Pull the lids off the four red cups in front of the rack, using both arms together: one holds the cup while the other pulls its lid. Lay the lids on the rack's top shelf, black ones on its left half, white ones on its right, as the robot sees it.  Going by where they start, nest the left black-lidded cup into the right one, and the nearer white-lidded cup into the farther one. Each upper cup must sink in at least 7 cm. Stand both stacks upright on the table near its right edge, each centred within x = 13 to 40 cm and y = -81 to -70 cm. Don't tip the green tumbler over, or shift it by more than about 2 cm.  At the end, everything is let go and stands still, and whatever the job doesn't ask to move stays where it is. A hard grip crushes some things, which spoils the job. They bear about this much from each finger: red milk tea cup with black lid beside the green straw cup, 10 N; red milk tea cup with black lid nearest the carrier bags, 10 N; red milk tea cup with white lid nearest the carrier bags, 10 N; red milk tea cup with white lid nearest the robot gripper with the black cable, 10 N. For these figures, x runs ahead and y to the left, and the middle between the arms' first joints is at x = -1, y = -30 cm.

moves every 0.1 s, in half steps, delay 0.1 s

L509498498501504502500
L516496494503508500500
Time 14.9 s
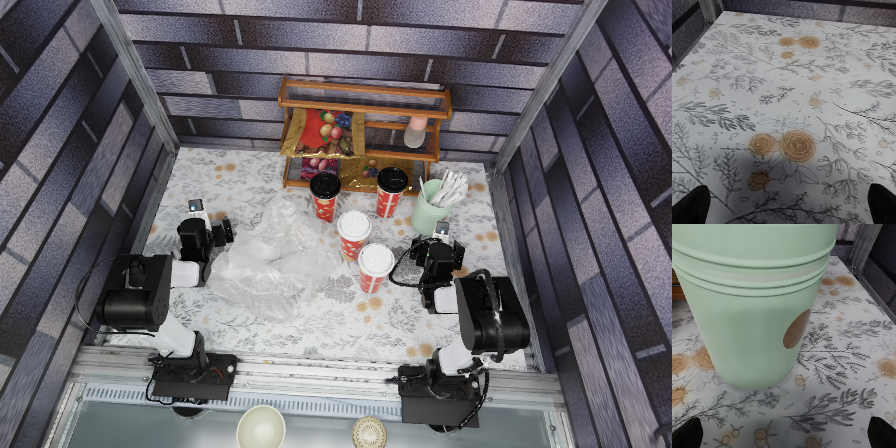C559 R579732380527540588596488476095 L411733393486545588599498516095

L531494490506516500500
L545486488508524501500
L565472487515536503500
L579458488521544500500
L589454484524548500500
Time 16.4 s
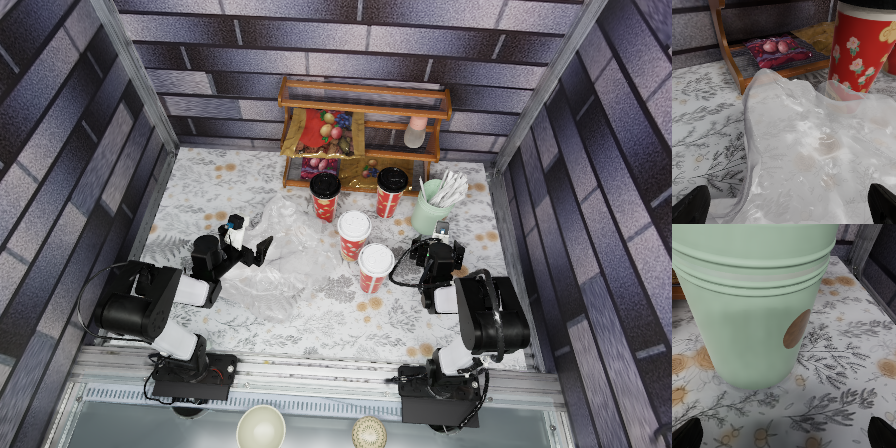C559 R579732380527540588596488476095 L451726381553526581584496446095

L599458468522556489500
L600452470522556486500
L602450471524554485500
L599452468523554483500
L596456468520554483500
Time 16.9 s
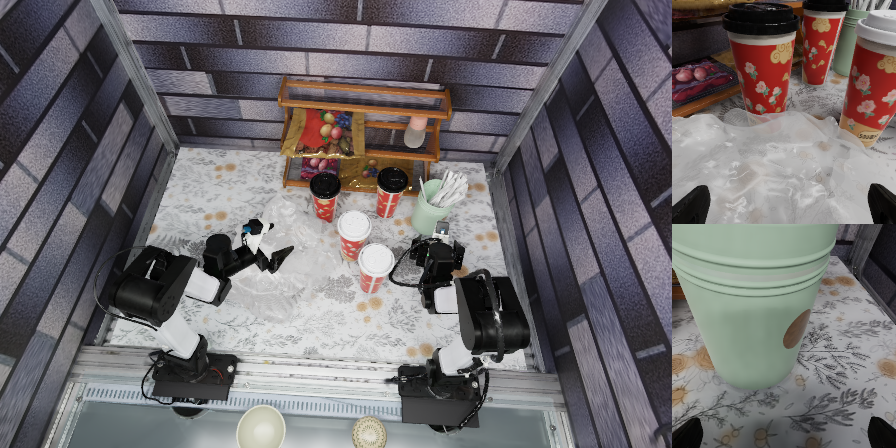C559 R579732380527540588596488476095 L469723375578517561562495422095

L567460477517540486500
L560462478515536487500
L556468476511532488500
L553474479509528489500
L548480482508524491500
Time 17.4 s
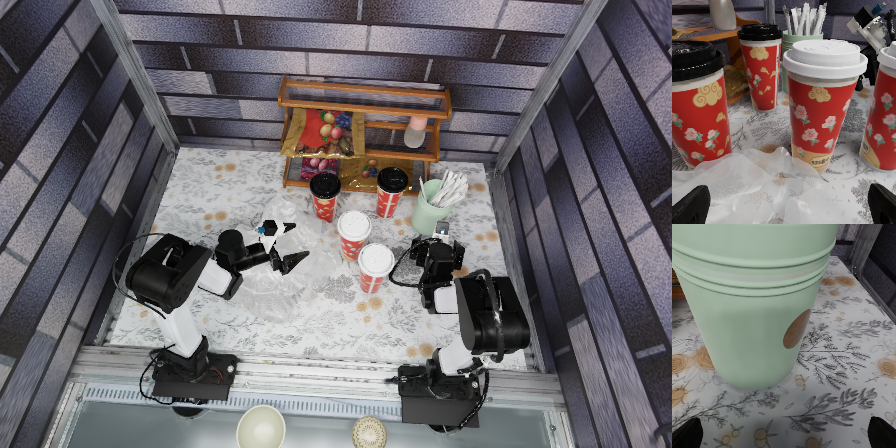C559 R579732380527540588596488476095 L482719371591508542542497409095

L541482489506520492500
L536484493506518492500
L526484494505514493500
L521490497503508495500
L520492499503506497500
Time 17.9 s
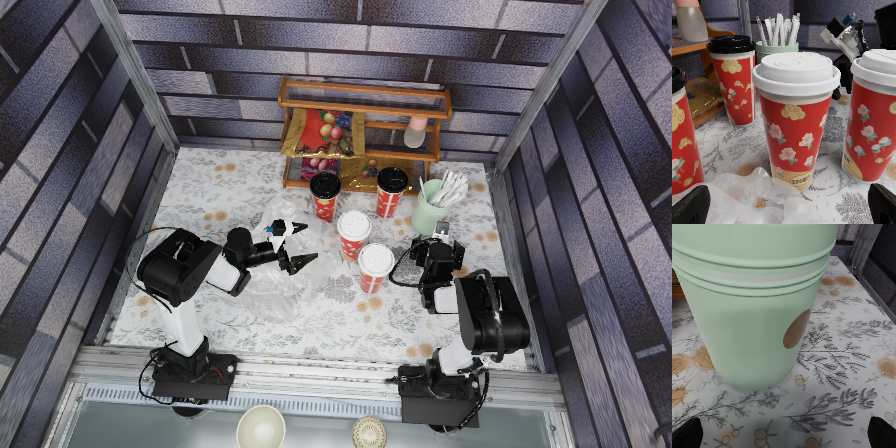C559 R579732380527540588596488476095 L488718370594504533533497406095

L524494503503504497500
L524496506
L522502507
L518500508
L512496508
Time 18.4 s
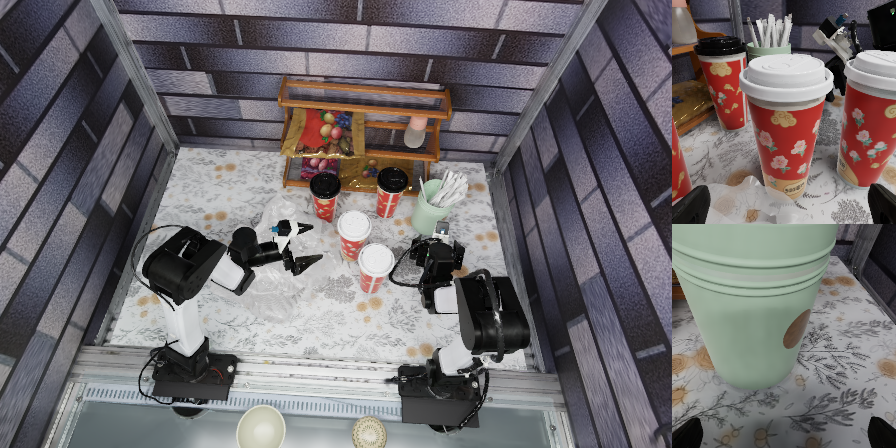C559 R579732380527540588596488476095 L492718369595504530530497405095

L508492506
L505494506
L505494506
L505494506
L507494505
L507494505
L507494505
L505494503
L504492505
L504494505
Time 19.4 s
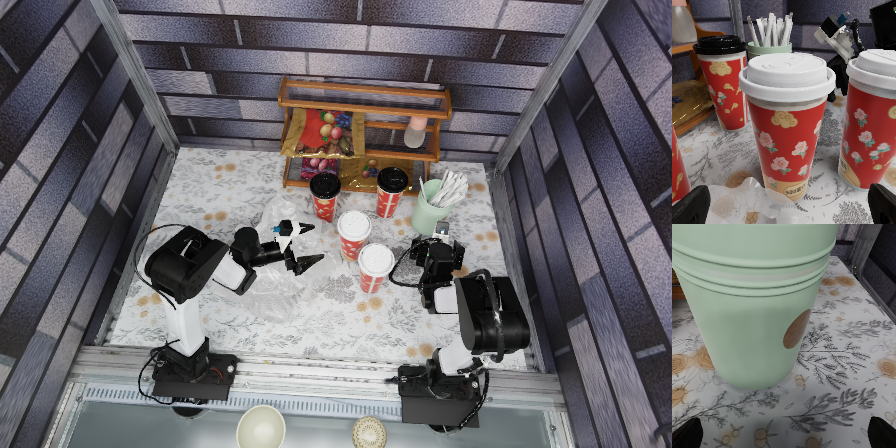C559 R579732380527540588596488476095 L492719369595504530531497405095

L504494505
L504494505
L503494503
L503494503
L503494503
L503496503
L503496503
L503496503
L501496502
L501496502
hold
L503496500
L501496502
hold
L518498506
L535498510
L553500515
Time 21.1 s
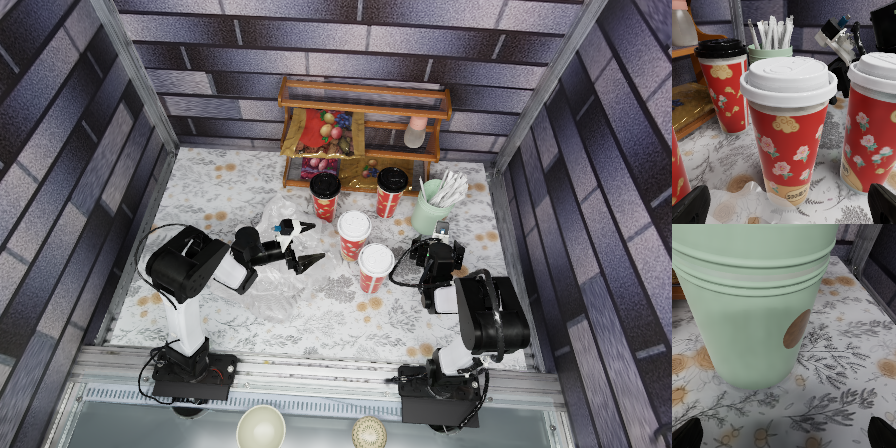C559 R579732380527540588596488476095 L494718370595503530530498405095

L558506519
L558510522
L555516524494496502500
L537516518494496502500
L531516518494496502500
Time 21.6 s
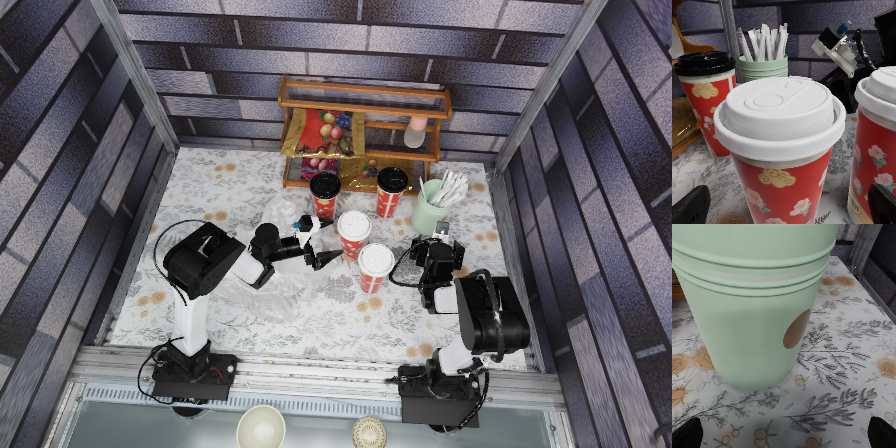C559 R579732380527540588596488476095 L506717373596500529529500404095

L527514516495496504500
L531512515495498504500
L526512512495498504500
L522514510495498504500
L518516508495498504500
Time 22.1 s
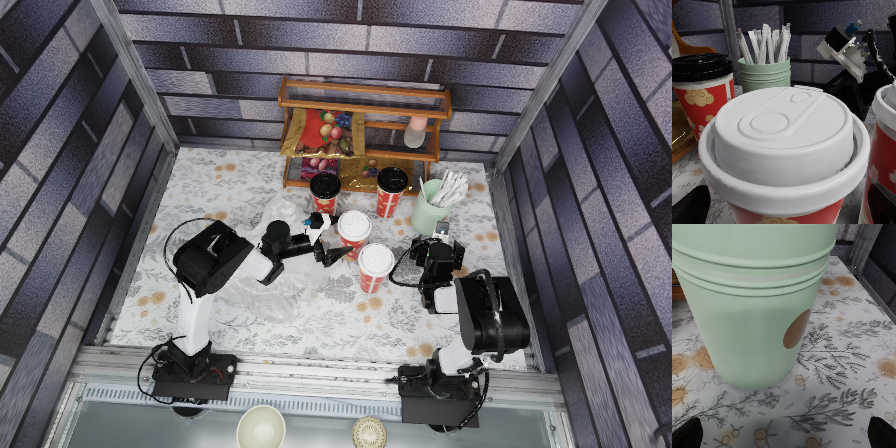C559 R579732380527540588596488476095 L512717375596500529529500404095

L518514508495498504500
L518512508495498504500
L518512508
L514512507
L510514505
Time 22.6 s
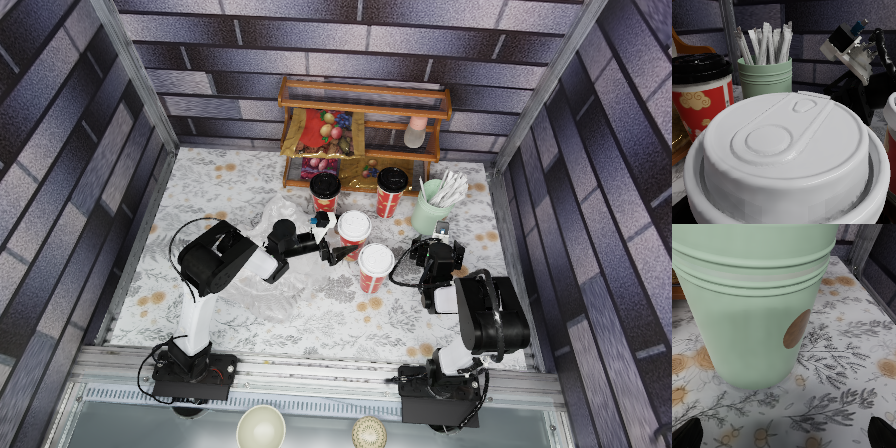C559 R579732380527540588596488476095 L515717377595501530530500405095

L505514503
L503512503
L501512502
L501510502
L501510502
L503510500
L501510502
L501510502
L501510502
L503510500
L503510500
L501510502
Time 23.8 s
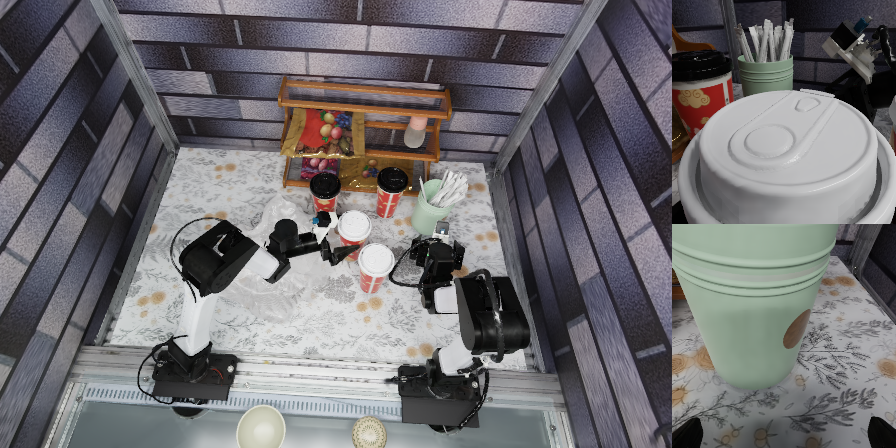C559 R579732380527540588596488476095 L516718377595501530530499405095

L501508502
L501508502
L501506502
L501506502
L501506502
L501506502
L501506502
L501506502
L501504502
hold
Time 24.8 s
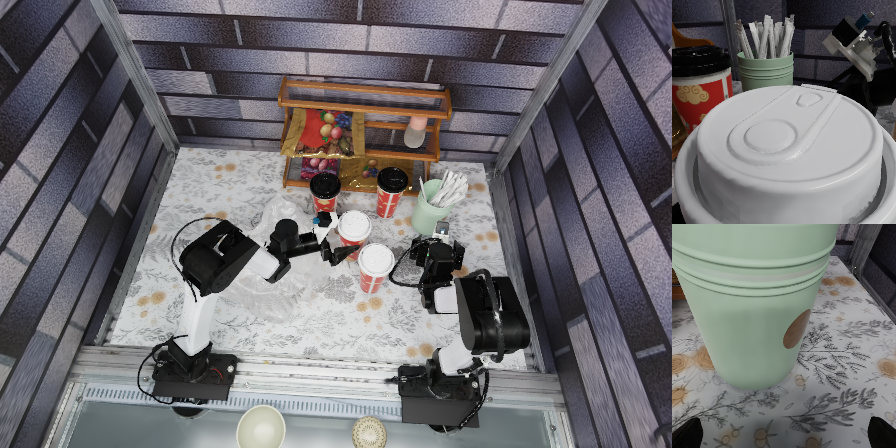C559 R579732380527540588596488476095 L516719377595502530530499405095

hold
hold
L500500500500500500482
L500500500500500500482
L500500500500500500491
